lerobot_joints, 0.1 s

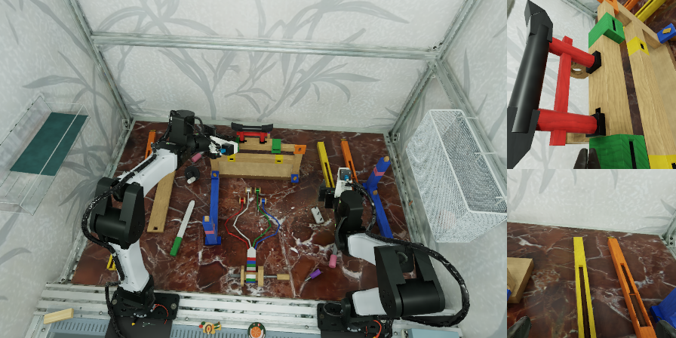R joints 9 82 22 43 13 -3, 387 -279 131, 96 -6 -29, -3 -99 10, 92. L joints -12 106 81 -2 42 81, 484 81 216, 49 -80 -36, -59 1 -81, 0. Camera -155 -23 967, 57 3 -82, 6 -100 0
{"right_j1.pos": 9.1, "right_j2.pos": 81.6, "right_j3.pos": 22.3, "right_j4.pos": 42.7, "right_j5.pos": 12.6, "right_j6.pos": -2.8, "right_grip.pos": 100, "left_j1.pos": -11.6, "left_j2.pos": 106.2, "left_j3.pos": 81.1, "left_j4.pos": -1.8, "left_j5.pos": 42.3, "left_j6.pos": 81.1, "left_grip.pos": 0}

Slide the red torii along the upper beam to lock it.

{"right_j1.pos": 9.1, "right_j2.pos": 81.6, "right_j3.pos": 22.3, "right_j4.pos": 42.7, "right_j5.pos": 12.6, "right_j6.pos": -2.8, "right_grip.pos": 100, "left_j1.pos": -11.7, "left_j2.pos": 106.4, "left_j3.pos": 81.5, "left_j4.pos": -0.9, "left_j5.pos": 42.5, "left_j6.pos": 80.3, "left_grip.pos": 0}
